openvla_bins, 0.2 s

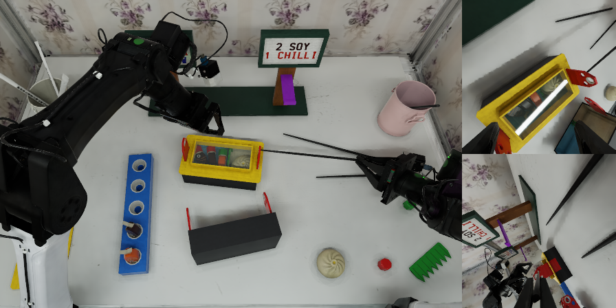R 292 15 705, -62 -44 65, -5 85 52, 5. L -55 -62 701, 51 43 75, 71 27 -65, 80. Camera 717, 0 -49 -87

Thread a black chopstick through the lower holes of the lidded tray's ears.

127 129 129 128 128 128 0 128 128 128 128 128 128 245
